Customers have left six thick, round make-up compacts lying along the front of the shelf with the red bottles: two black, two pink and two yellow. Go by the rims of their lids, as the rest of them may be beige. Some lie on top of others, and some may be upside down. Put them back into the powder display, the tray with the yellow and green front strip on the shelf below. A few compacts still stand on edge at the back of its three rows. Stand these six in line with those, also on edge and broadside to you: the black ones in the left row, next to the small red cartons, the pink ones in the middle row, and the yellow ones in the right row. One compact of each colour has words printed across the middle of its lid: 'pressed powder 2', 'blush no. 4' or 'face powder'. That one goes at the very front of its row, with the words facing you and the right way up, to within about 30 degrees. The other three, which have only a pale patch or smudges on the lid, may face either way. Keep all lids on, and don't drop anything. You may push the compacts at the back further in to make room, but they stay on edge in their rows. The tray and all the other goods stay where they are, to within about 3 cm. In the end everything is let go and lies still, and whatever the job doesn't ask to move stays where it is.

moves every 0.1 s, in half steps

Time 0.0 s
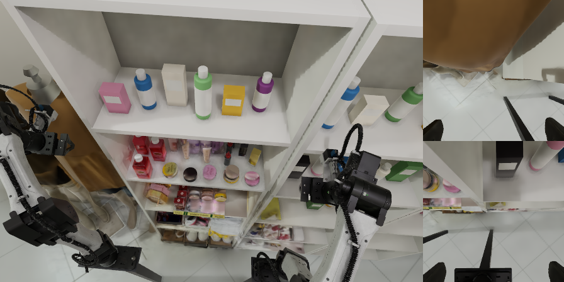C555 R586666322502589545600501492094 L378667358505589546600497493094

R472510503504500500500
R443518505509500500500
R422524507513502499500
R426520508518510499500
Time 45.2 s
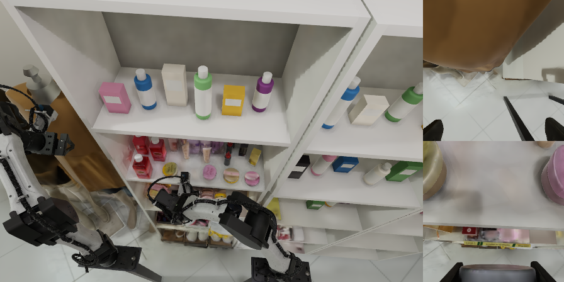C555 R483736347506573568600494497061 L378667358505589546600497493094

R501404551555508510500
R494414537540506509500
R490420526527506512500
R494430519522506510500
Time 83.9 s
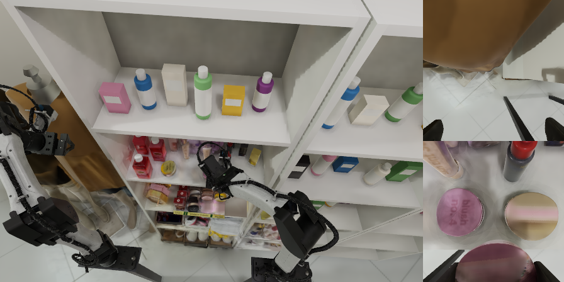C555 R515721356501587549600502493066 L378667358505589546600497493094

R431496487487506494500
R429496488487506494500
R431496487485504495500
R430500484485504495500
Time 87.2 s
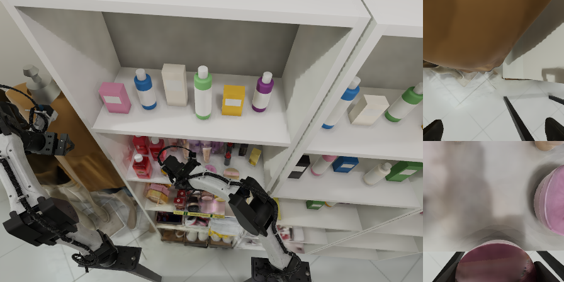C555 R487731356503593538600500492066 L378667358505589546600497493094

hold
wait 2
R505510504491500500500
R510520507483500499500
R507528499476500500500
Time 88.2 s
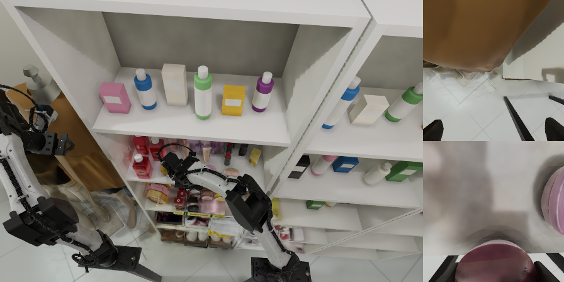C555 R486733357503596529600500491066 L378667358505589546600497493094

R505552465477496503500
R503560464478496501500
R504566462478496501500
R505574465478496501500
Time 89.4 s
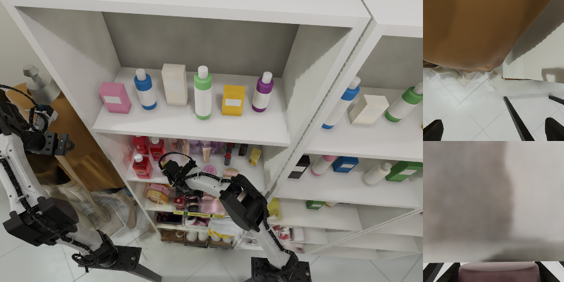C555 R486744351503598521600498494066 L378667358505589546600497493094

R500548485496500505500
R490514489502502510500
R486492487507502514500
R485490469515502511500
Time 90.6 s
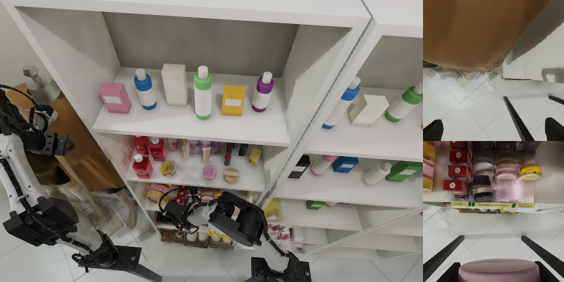C555 R490761333505590544600497495066 L378667358505589546600497493094

R517576530528508521500
R523582528529506519500
R519576535528506521500
R514570542529508524500
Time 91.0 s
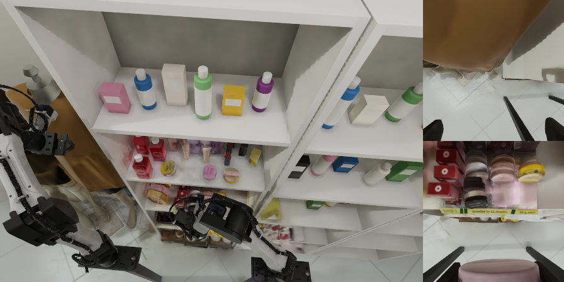C555 R496777334502585553600502493066 L378667358505589546600497493094

R513566548529508524500
R512564556523506521500
R512562560519502517500
R507556562513500515500
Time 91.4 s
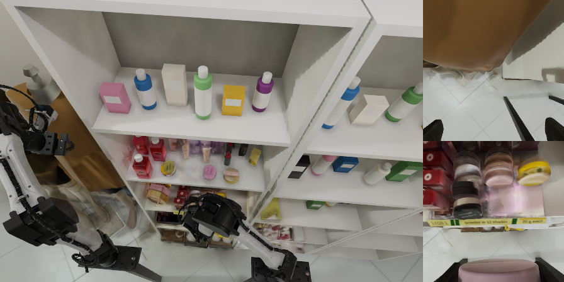C555 R499789338500582558599507490066 L378667358505589546600497493094

R499550570511498514500
R490548576511496514500
R488546576508494512500
R493548574506494511500
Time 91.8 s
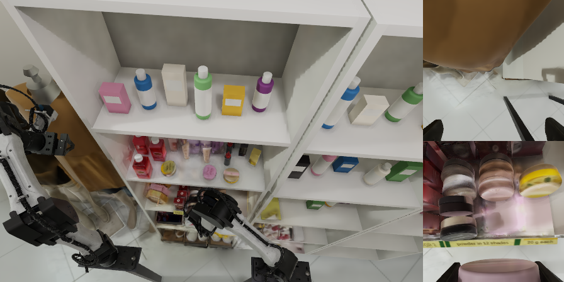C555 R501800348499579561599510489066 L378667358505589546600497493094

R496548573503492508500
R495544568503492508500
R493530550503492508500
R494522541503492508500
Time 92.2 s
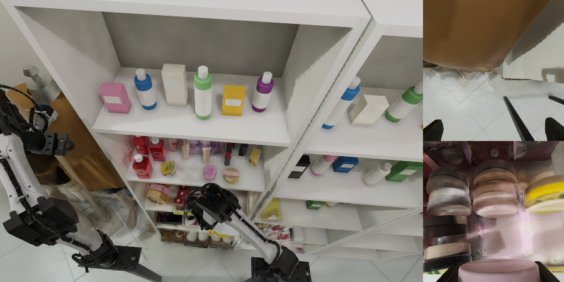C555 R502809358499579561599511489066 L378667358505589546600497493094

R494520537501492507500
R493522539501492507500
R497518536501494507500
R499516530502494505500
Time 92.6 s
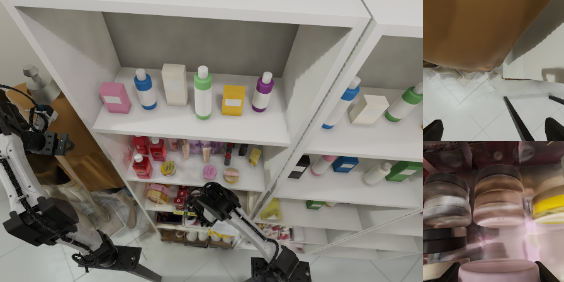C555 R502812362497579561599511490066 L378667358505589546600497493094

R500514524502494505500
R499512522502494505500
R502512521502494505500
R501510522501496507500
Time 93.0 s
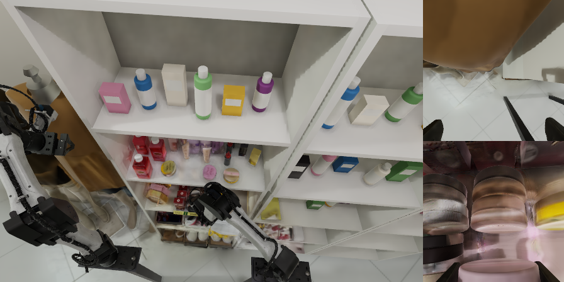C555 R502814364497579562599511490066 L378667358505589546600497493094

R500508524501496507500
R498504519501496507500
R498502514502496505500
R499500508500494504500
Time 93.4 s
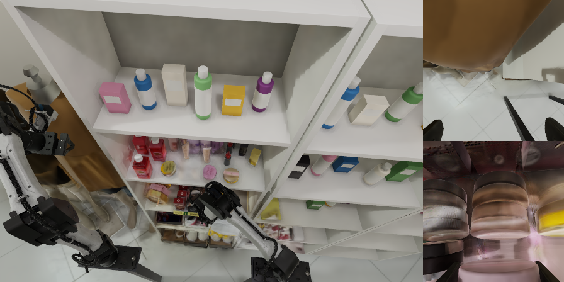C555 R502815366497579562599512490066 L378667358505589546600497493094

R501502507500496504500
R502502505500496504500
R502502505500496504500
R502500505500496504500
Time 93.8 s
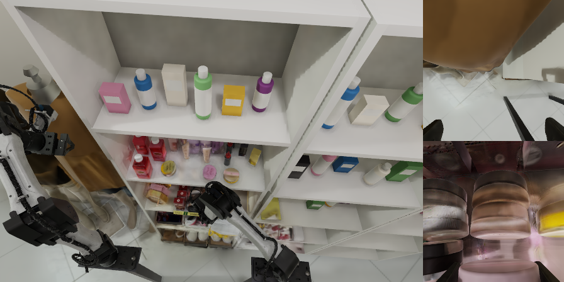C555 R502816366496579561599512491066 L378667358505589546600497493094

R500498504
hold
hold
hold
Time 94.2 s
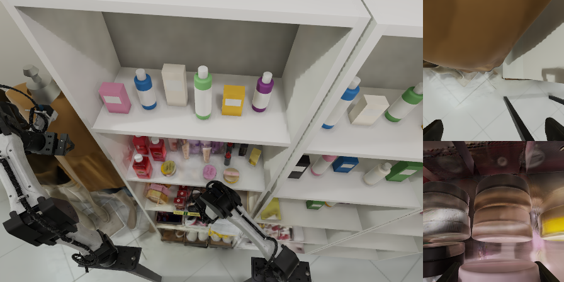C555 R502815367494579562599514492066 L378667358505589546600497493094

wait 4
R500504504
R503508508497500497500
R504510511
R502514514495500496500
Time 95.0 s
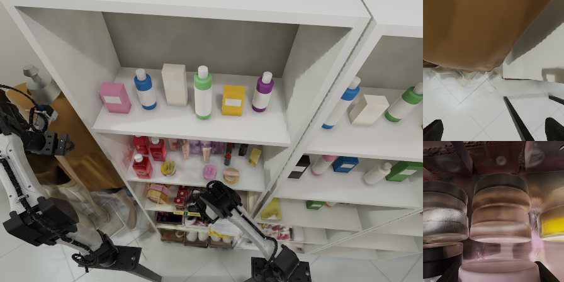C555 R502816367494579562599514493066 L378667358505589546600497493094

R504516515494500495500
R504518511492500494500
R506520505491500491500
R508524501489498491500
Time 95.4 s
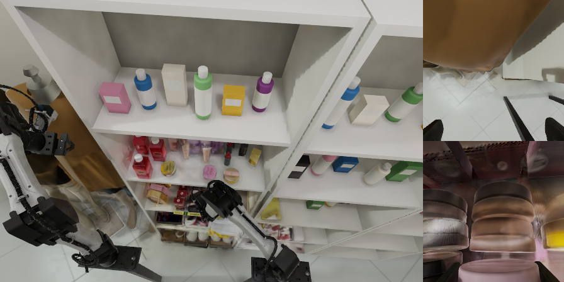C555 R502817370494579561599513492066 L378667358505589546600497493094

R509524500489498491500
R510526498491500491500
R510526498493500492500
R508524497493500492500
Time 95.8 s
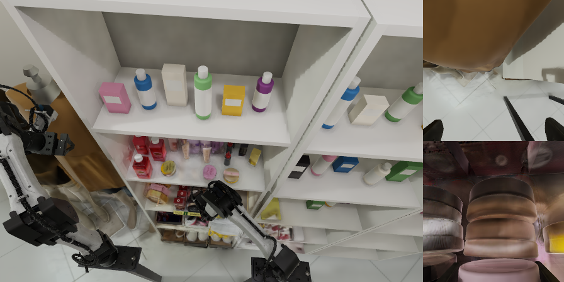C555 R502820370495580559599512492066 L378667358505589546600497493094

R508522497494500493500
R505520498494500495500
R504514500495500496500
R504510500495500496500
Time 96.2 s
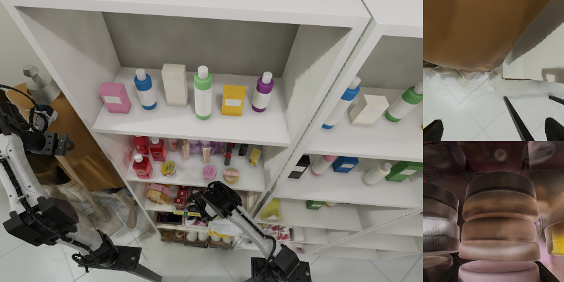C555 R502822370495581559599511493066 L378667358505589546600497493094

R505510498495500496500
R505510498495500496500
R505510498495500496500
R500500500500500500500
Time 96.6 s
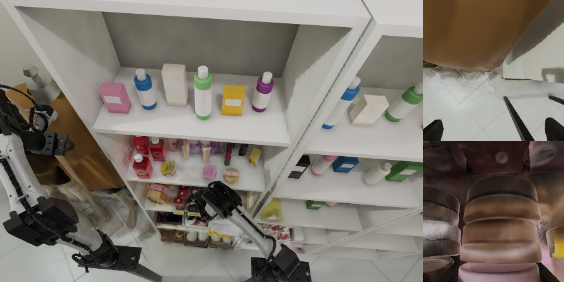C555 R502822371496580559599511492066 L378667358505589546600497493094

R500500500
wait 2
R502498496498500499500
R503494493495500496500
R506500492495500496500
R507506490495500496500
R507510490495500496500
R507510490495500496500
R507510490495500496500
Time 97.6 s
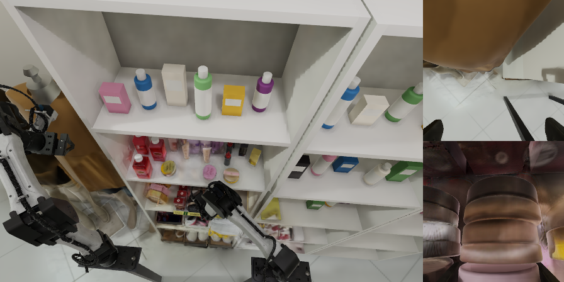C555 R502822371496581559599511492066 L378667358505589546600497493094

R509510491495500496500
R509510491495500496500
R500500500500500500500
R500500500
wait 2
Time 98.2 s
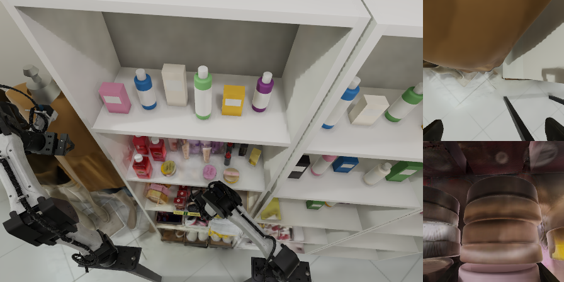C555 R502822371496581559599511492066 L378667358505589546600497493094

R493492501500500500514
R484484506501498503509
R477468503503498503500
R467452500506496505500
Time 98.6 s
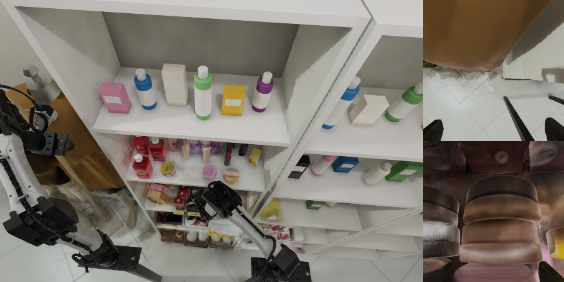C555 R502822371496581559599510492075 L378667358505589546600497493094

R469436490505498504500
R468420479506498505500
R460388473509500509500
R452362474514502513500
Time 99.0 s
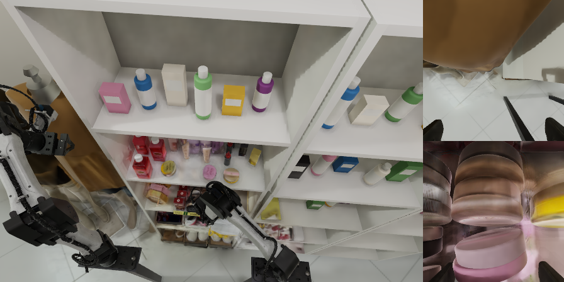C555 R504818362498584554600505495075 L378667358505589546600497493094

R463370470516506514508
R477388468516510514508
R496412461513512510505
R495430476512512512500
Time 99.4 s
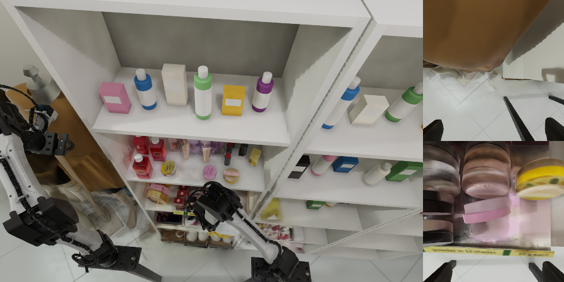C555 R507809350501585552600502496082 L378667358505589546600497493094

R484406468517510512500
R474380455520506514500
R473348448522504514500
R474334455521504516500
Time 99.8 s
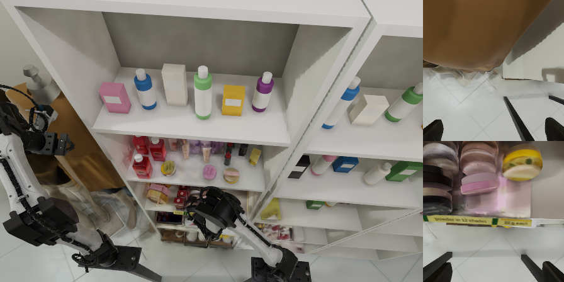C555 R509796339501585553600501498082 L378667358505589546600497493094

R496328485518508513500
R521328503516510509500
R535334509514508504500
R542340508511506500500
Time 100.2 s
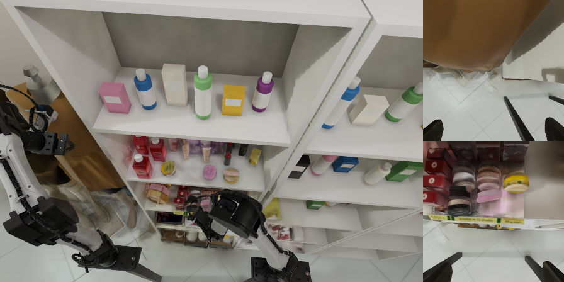C555 R509775336497582557600506498082 L378667358505589546600497493094

R550344510508504497500
R554346507507500494500
R557346504506498492500
R560350499505498489500
